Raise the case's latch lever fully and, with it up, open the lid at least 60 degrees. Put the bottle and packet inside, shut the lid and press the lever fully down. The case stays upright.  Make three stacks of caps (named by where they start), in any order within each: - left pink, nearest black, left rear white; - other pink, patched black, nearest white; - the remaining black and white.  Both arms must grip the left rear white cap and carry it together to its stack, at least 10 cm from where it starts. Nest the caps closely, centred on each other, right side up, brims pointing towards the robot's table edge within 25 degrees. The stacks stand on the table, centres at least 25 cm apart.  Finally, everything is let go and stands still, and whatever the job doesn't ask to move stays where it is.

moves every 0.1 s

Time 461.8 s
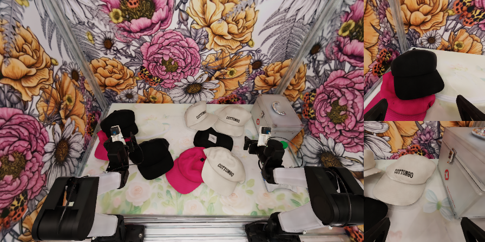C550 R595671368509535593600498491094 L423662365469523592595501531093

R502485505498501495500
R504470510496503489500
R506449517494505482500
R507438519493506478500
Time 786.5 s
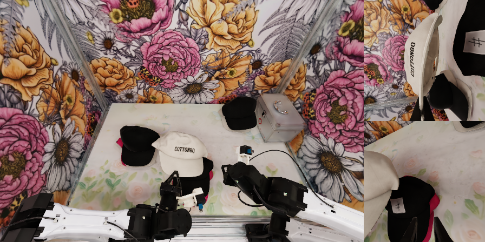C550 R544654319475567570593537497023 L495644310518514597501599485003

R518486517504492486500 L519507489502497491498
R524485524504493484500 L527513486502498492498
R516485518504493488500 L518509490502498494498
R517487519504492486500 L516507491502497493498
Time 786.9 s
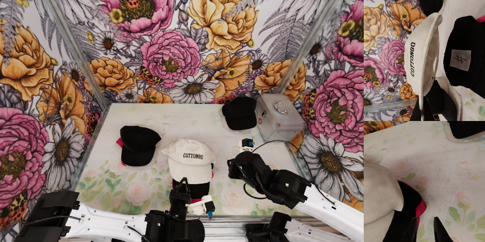C550 R551653325482570569597524500023 L503649306521514597505599484003

R522487523504491483500 L517506491503497493498
R523486525504493484500 L518507491503498494498
R525485527505492482500 L509504494503498496498
R525485528505490481500 L500497498503497497498
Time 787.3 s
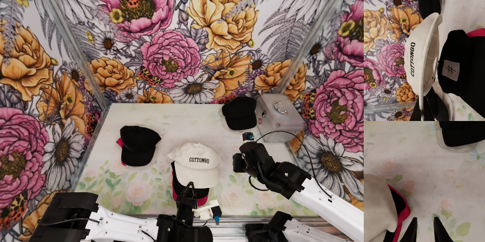C550 R559654332492573568600508503023 L509653303523514596510598484003

R524484527505491482500 L496494500503496498498
R523483529505491481500 L496495500503496500498
R523481532506490481500 L495495500503496501498
R522481531507492483500 L495497501504497503498
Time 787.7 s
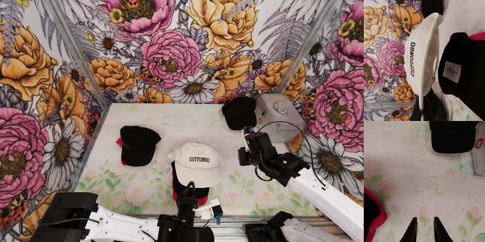C550 R568655339503575566599489508023 L509651303522513597514598484003

R520485529507492483500 L494499501503497503498
R516487525508492484500 L496500501503498503498
R515487525508493485500 L497501500502499503498
R515487523508495486500
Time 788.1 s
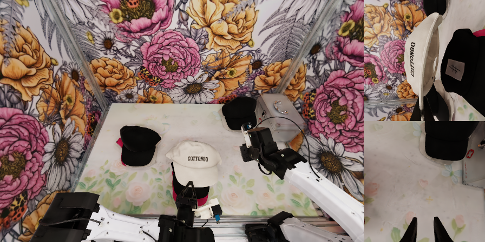C550 R573656344508575566596477515023 L508651303520510597513598487003

R511487517507496490500
R510489514507497491500
R509491513507498492500
R510494512506499491500
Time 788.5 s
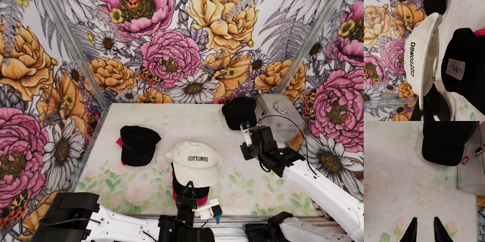C550 R575657348511572568593469518023 L508651303519510598511599488003

R510496511505500491500
R510495511505500492500
R511494511506500492500
R510493510506500493500
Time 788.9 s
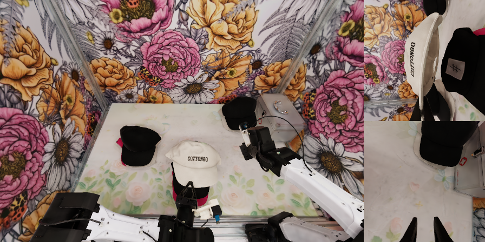C550 R577659349514572568591463520023 L508651303520510598511599488003

R508491509505500495500
R506489508505501496500
R505489507505501497500
R505488506505501498500
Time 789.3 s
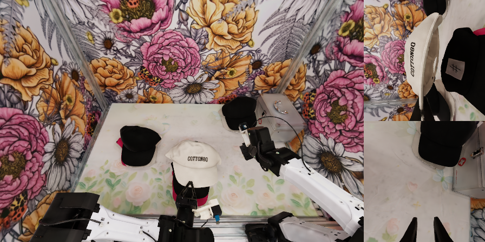C550 R577659350515571568590461520023 L508651303520510598511599488003

R504488506505501498500
R504489505505501498500
R503490504504501499500
R501492503503501500500
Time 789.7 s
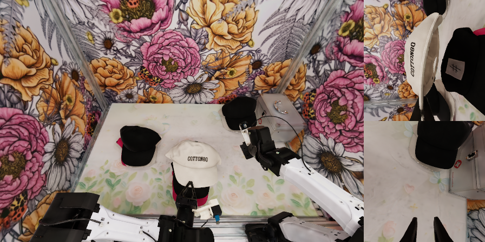C550 R578658351517569570589459519023 L508651303520510598511599488003

R501493501
R500494501
R499495501
R499497501
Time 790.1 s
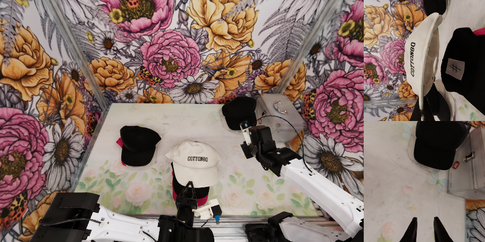C550 R578657351518568571589458518023 L508651303520510598511599488003

hold
hold
hold
L499511504
L497523507500499500498
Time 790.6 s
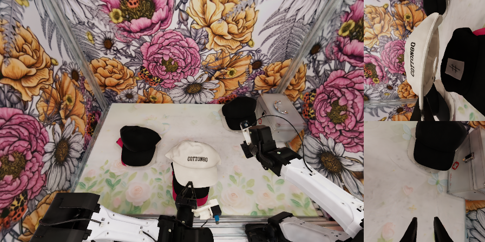C550 R578656351518568571589458518023 L508653303520510598511599488003

L498529507
L502529506
L504524505
L504520503499499497498
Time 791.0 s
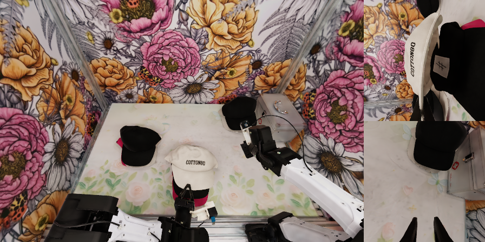C550 R578656351518568571589458518023 L507662304519510598508599488003

L503515503
L503513502
L502511502499499497498
L501512501
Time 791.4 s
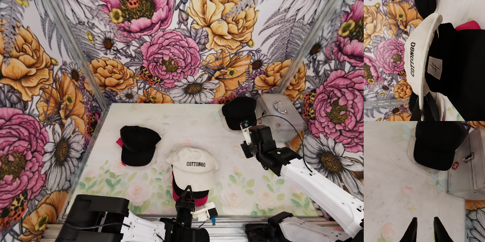C550 R578656351518568571589458518023 L508665304519510598509599488003

L500510501
L500510501
L500510500
L500512500
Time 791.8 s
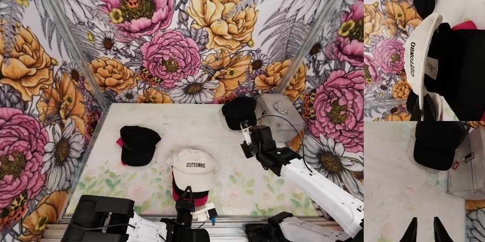C550 R578656351518568571589459517023 L508668304519510598510599488003

L500509500
L500506501
L500504501
L500503501
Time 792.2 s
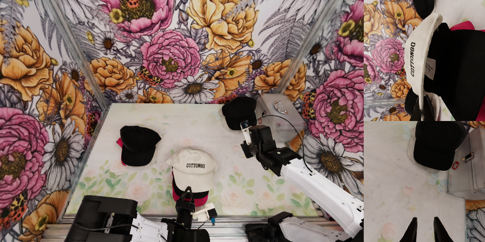C550 R578656351518568571589459517023 L508669304519510598511599487003

L500504501
L499503501
L499503501
L499502501
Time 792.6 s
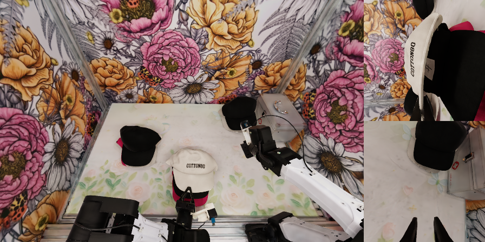C550 R578656351518568571589459517023 L508670304519510598512598487003

hold
hold
hold
hold
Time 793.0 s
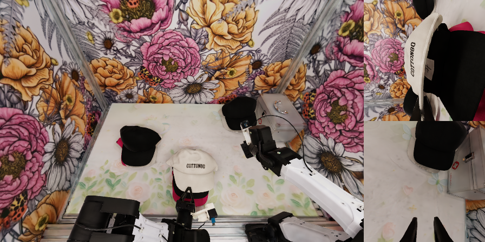C550 R578656351518568571589459517023 L508670304519510598512598487003

L499502499500500502524
L499503499500500502524
L498508498500500501517
L498511497
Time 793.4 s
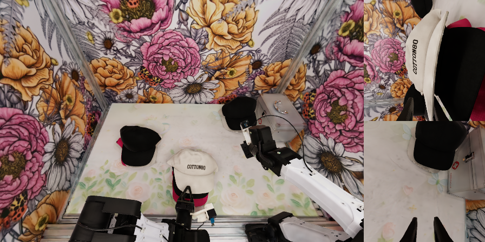C550 R578656351518568571589459517023 L507671304518511598510599487025

L497513494500501499500
L497512492499502499500
L496507485496507500500
L495503478492511501500
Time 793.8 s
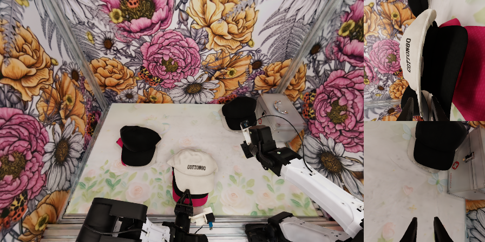C550 R578656351518568571589459517023 L506675301521512597508599486025

L494500473489516502500
L495497471486518502500
L487484480486518504500
L482471488487519506500
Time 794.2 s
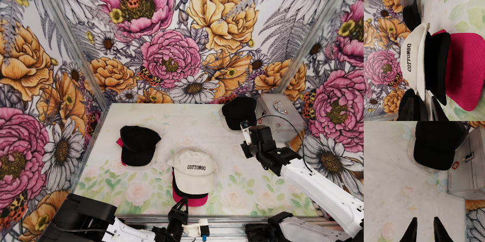C550 R578656351518568571589459517023 L503670294537521590506597475025

L476461503489520507500
L475460512491521511500
L477470521494521515500
L482478521496523518500
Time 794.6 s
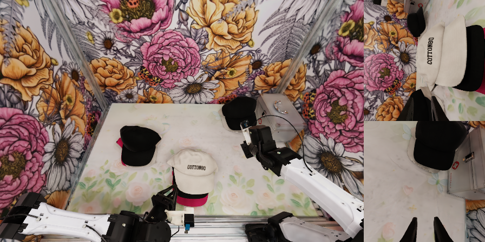C550 R578656351518568571589459517023 L493653301548528583507593465025

L494492509497521517500
L506498495498519513500
L514500486498517508500
L512497489499512502500
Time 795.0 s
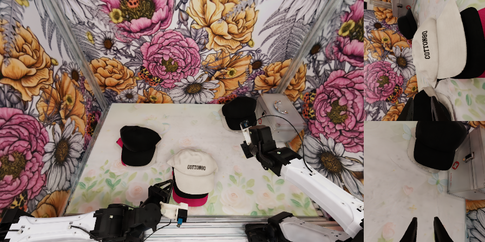C550 R578656351517568571589459517023 L491654303551536578491592463025

L510492492499508499500
L509490494499506497500
L507489496499504497500
L505491497500503497500
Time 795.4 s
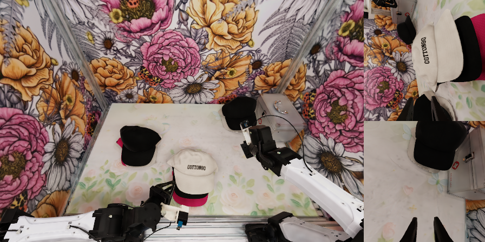C550 R578656351517568571589459517023 L493653302556537574488592463025

L502495498
hold
hold
hold
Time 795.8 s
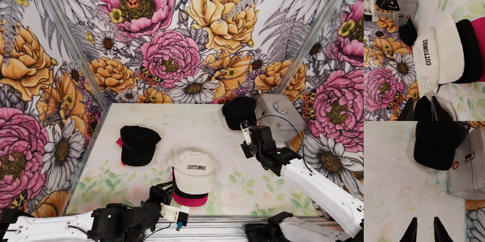C550 R578656351517568571589459517023 L493652301557537573488592463025

hold
hold
hold
hold
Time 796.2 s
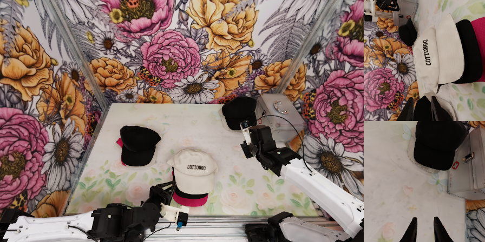C550 R578656351517568571589459517023 L493652301557537573488592463025

hold
hold
hold
hold
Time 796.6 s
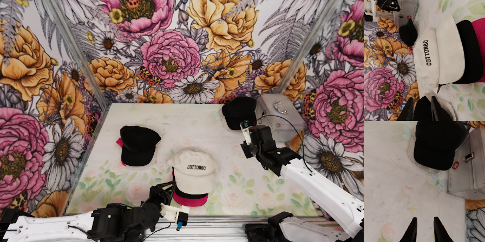C550 R578656351517568571589459517023 L493652301558536573489592463025

hold
L499502501
L499502501
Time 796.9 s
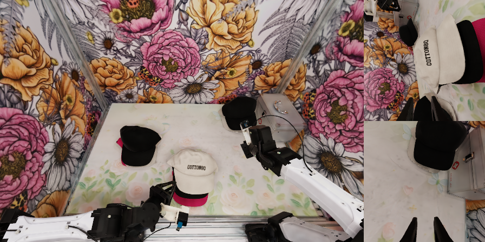C550 R578656351517568571589459517023 L493652301558536573489592463025

done
